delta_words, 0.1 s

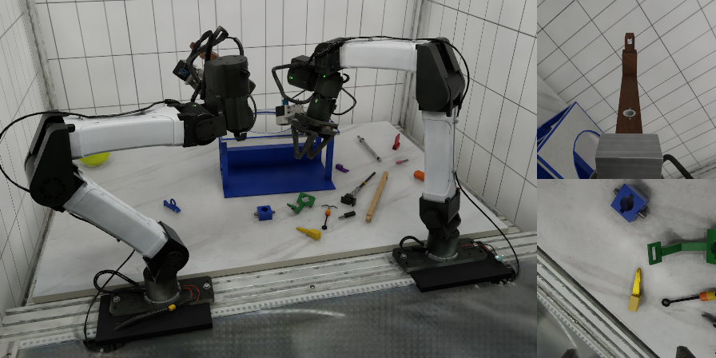R 86 507 1026, -30 92 -25, 59 38 71, 54. L -97 321 980, -23 -1 97, 57 -81 13, 24. Camera 685, 0 49 87, 100 0 0

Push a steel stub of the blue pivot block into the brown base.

R left 19 down 28 near 3 tipaway 7 ccw 12 tipright 3 open 6 L left 3 down 4 tipnear 1 tipleft 1 close 24
